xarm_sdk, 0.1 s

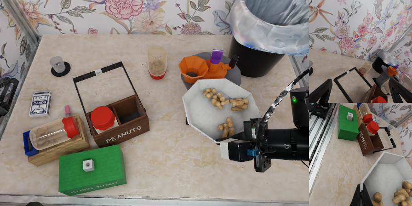R 179 -138 245, 24 77 -59, 89 7 45, 3. L 323 392 261, 86 -51 7, -46 -70 55, 92. Camera 3 -1 710, 51 3 -86, 3 -100 -2
right.set_servo_cartesian([178.8, -137.9, 244.8, 142.4, -42.2, 122.0])
right.set_gripper_position(29)
left.set_servo_cartesian([323.0, 391.8, 260.6, 82.7, -56.5, 65.6])
left.set_gripper_position(823)

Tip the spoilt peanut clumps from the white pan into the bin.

right.set_servo_cartesian([187.3, -148.5, 309.4, 132.6, -46.5, 128.8])
right.set_gripper_position(0)
left.set_servo_cartesian([323.0, 391.6, 260.6, 82.7, -56.4, 65.5])
left.set_gripper_position(818)
